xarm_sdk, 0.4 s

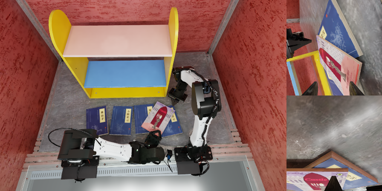R 288 -237 46, -29 19 -94, -57 -82 1, 0. L 100 -117 70, 70 -47 -54, -44 30 -84, 44. Camera -125 -50 919, 49 0 -87, -4 -100 -2
right.set_servo_cartesian([288.0, -236.5, 46.1, 179.6, 20.6, -34.7])
right.set_gripper_position(0)
left.set_servo_cartesian([99.7, -117.0, 69.8, -122.4, 0.4, -124.1])
left.set_gripper_position(401)

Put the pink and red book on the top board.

right.set_servo_cartesian([284.2, -235.2, 32.9, 179.9, 20.3, -34.4])
left.set_servo_cartesian([98.3, -108.4, 26.6, -122.7, 0.9, -124.6])
left.set_gripper_position(390)
